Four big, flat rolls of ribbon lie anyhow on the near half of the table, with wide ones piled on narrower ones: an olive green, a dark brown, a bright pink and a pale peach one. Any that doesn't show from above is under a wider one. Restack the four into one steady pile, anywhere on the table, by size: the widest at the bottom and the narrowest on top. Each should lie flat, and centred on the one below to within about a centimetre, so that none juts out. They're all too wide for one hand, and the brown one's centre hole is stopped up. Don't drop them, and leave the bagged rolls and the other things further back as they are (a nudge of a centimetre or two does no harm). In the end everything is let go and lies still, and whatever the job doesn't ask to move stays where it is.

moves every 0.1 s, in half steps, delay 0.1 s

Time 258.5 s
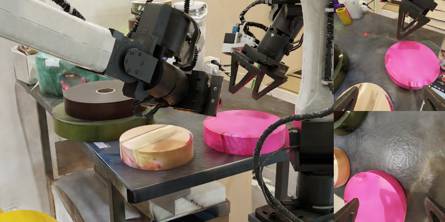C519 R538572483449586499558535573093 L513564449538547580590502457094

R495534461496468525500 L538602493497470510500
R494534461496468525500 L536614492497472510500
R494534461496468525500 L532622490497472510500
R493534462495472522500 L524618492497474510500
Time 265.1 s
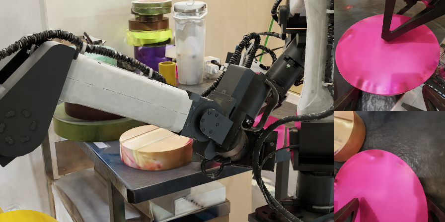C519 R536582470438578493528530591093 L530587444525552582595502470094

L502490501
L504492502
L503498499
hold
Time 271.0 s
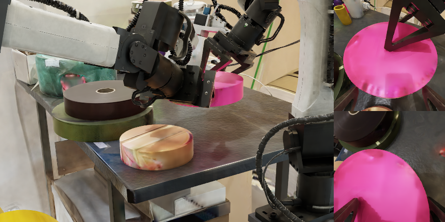C519 R520564488442581508548527583094 L509565465540550577589499454094

R452474497492496516500 L486416536526504480500
R453474496492496516500 L487416534526504480500
R459476492492496516500 L492418532526504480500
R463476492492494516500 L498420530526502480500
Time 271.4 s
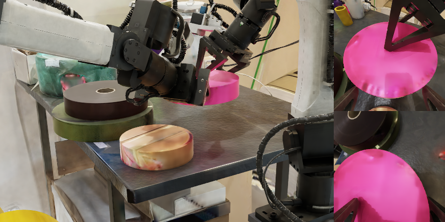C519 R518564489442581508549527583094 L507564466541551576588499453094

R464478490492494516500 L500420530526502480500
R464478490492492516500 L501420528526502480500
R465478489492492516500 L501420528525502479500
R465478489492492516500 L501420528525502479500
R465478489492492516500 L501420528526502480500
R465478489492492516500 L502420526526502480500
R455466499496496516500 L496416525524506481500
R445456510498500517500 L490412524523512483500
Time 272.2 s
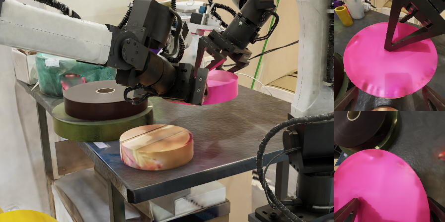C519 R518564489442581508550527582094 L506564467541550576588499453094

R424444516499504520500 L473410526521520486500
R408438520499506520500 L458412528518524487500
R393438523498506521500 L449414528517528489500
R384438523498508521500 L447420524517530489500
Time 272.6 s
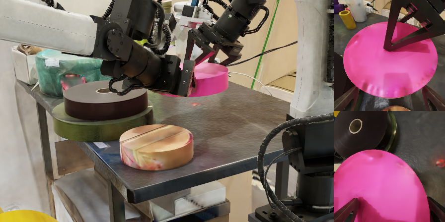C519 R512559492442581512554526580094 L500560470544550574586499449094

R401450516498504521500 L469430516520528488500
R398452514500504522500 L471436512520530488500
R392450516501502523500 L471440512520532488500
R397450516501500523500 L479442509520528488500
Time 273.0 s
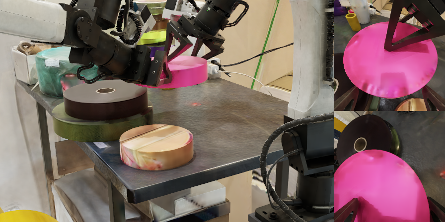C519 R501556495444581516561527575094 L487557474551551570581498442094

R384444518507498526500 L472440510520530488500
R376442516506500528500 L469442508519532490500
R387444513507498526500 L479446505519528490500
R374444513508496529500 L479450505521530491500
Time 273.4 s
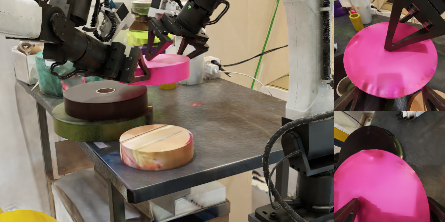C519 R493555497445581519564527571094 L478556477555551566578497437094

R366442514509498530500 L473452508521532491500
R377444510509496530500 L486454506521528491500
R369444508510496532500 L486470509519530490500
R367442509510496532500 L486488513516532490500
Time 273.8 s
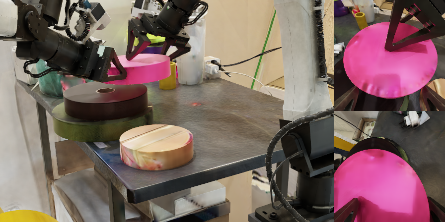C519 R483555499446581522569527567094 L466556479560551562574496432094

R369440508510494532500 L494494512515532490500
R363444507512488533500 L489506512514526491500
R363450503514484534500 L492518511514522491500
R371456500513482532500 L500522513516520490500
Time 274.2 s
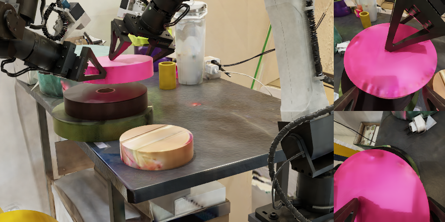C519 R474555500446580524571528565094 L456556481562550560571497430094

R376460496513480532500 L506522514519520490500
R394478492510480528500 L523528512519518490500
R409488488510478528500 L536530514521518491500
R416488488512478529500 L541538512518518491500
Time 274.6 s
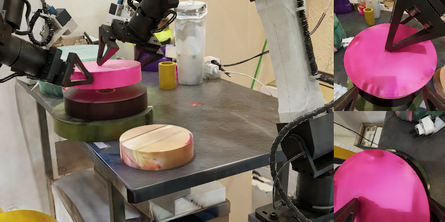C519 R469559500446581524571528564094 L451559482562550560571496430094

R416488488511478531500 L543546509514516491500
R418482484509478530500 L543550504511516492500
R418474484508478529500 L541548503508516493500
R421472483506478528500 L540550501504514493500
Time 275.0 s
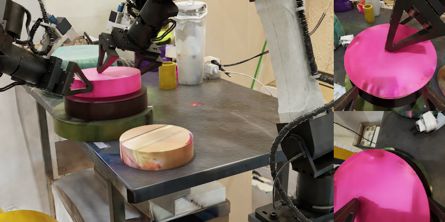C519 R469563500446580525571528564094 L451563482562549560571497429094

R422474482506478528500 L539556498499514493500
R423476480504478527500 L540562496497514492500
R423478480504478527500 L539568495497514494500
R423480478502478526500 L539572494494512495500
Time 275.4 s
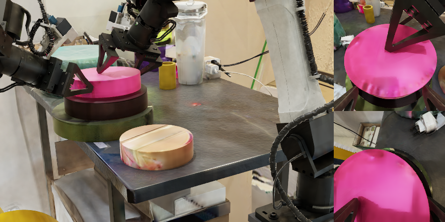C519 R469563500446580525571528564094 L451563482562549561570498429094

R424482476502478526500 L539578491492512494500
R424484476502478526500 L539582491489512494500
R424484476500478525500 L539580491489512494500
R424482476500478525500 L539578491488512494500
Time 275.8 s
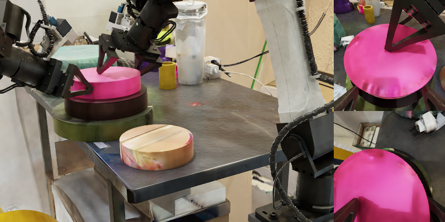C519 R468563500446580525571528564094 L451564482562549561570499429094

R425482474500478525500 L539578491488512494500
R425482474500478525500 L539578491488512494500
R425482474500478525500 L539578491488512494500
R425482474500478525500 L539576491488512494500
R424482476500478525500 L539578491488512494500
R424482476500478525500 L539576491488512494500
R439472500504482527500 L530570482488512494500
R454462523507488531500 L522562475487512495500
R470452545510494532500 L515554467487512495500
R484442569512498533500 L507542461484512496500
R494438576507498538500 L498540452484512496500
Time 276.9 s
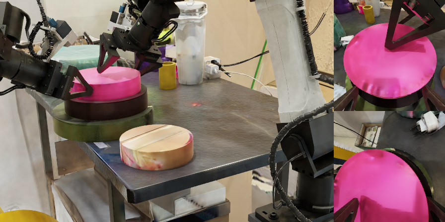C519 R469562500442579522569533564094 L451565482563548561570500429094

R503434581505498539500 L493536444482512495500
R506442580506502532500 L500532428485518494491
R504454570507504522500 L502528420488522494491
R497466553502502517500 L513534403490528493500
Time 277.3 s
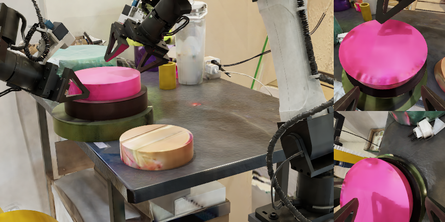C519 R472559505435574519567543561094 L450564477564549559569498427088

R497470548498502517500 L525536391490534493500
R500472547498502517500 L530538400490534493500
R505472550495504518500 L542542402490536493500
R505472550493504517500 L553550399491538491500
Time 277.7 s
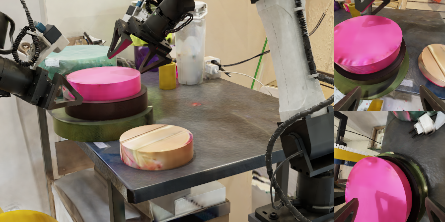C519 R474558505433574511565551556094 L450564465570547553561499421086

R505472550493504517500 L556558394489538492500
R505476550493504517500 L563572397484538492500
R507480547493504517500 L568580405484540492500
R507482547493504517500 L566590408481538492500
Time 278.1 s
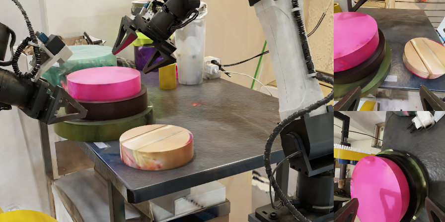C519 R476557506431572504564558549094 L457569455577546544551498414086

R503480547498504517500 L552584421480532494500
R502482548498504517500 L552596421479532493500
R503486547496504516500 L557608421479534493500
R504490547496504516500 L560626416475536496500
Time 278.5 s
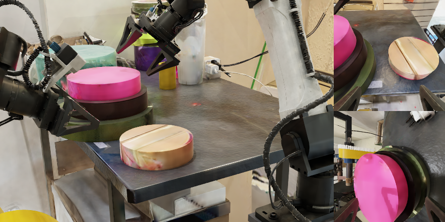C519 R478558506429570498563565543094 L464571450582543538542500409086

R503490547502504514500 L546622425472530497500
R501494546502504514500 L543628427470528498500
R497496544503504515500 L537626429470526498500
R497498544504504513500 L536622431471526499500
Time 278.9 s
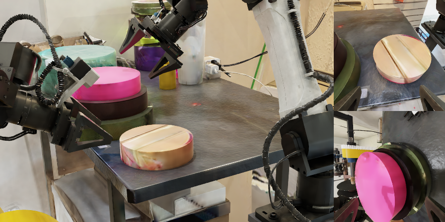C519 R479559505428569494562569537094 L469577446585542531534500406086

R500500534502504510500 L531602442475520500500
R501504523496504507500 L521578452479516501500
R503508515495504504500 L513564462482512500500
R501506521499504506500 L508564463479510501500
